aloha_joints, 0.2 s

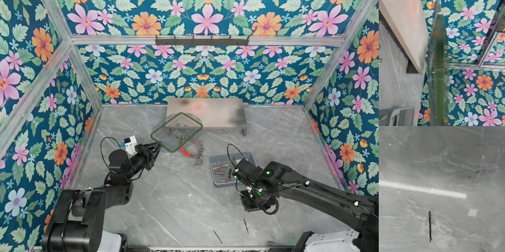R joints 45 78 53 -63 2 36, 155 -154 95, 3 -2 -100, 18 -98 3, 32. L joints -3 82 21 56 36 -88, 358 186 183, 77 -63 -10, 9 -6 99, 11. Camera -117 69 886, 63 0 -78, 0 -100 0
[-0.049, 1.431, 0.365, 0.973, 0.630, -1.530, 0.12, 0.789, 1.370, 0.923, -1.108, 0.033, 0.629, 0.35]

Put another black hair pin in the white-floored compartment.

[-0.049, 1.431, 0.365, 0.973, 0.630, -1.530, 0.00, 0.930, 1.343, 0.746, -0.979, -0.004, 0.769, 0.36]
